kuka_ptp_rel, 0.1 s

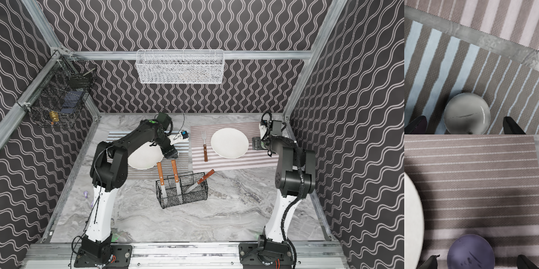R joints -9 116 75 -14 -7 -10, 496 -374 39, 58 2 -81, 4 -100 1, 72. L joints -23 131 107 -50 15 44, 454 77 38, 14 -31 -94, -92 -39 -1, 73. Camera -116 -58 888, 62 -1 -78, -1 -100 0

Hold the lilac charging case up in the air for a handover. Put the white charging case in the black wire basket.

R: PTP_REL {A1 0.03, A2 0.33, A3 0.07, A4 0.23, A5 0.01, A6 0.02}
R: GRIP(71.8)
L: PTP_REL {A1 -0.01, A2 0.16, A3 -0.24, A4 0.37, A5 0.00, A6 0.00}
L: GRIP(71.9)
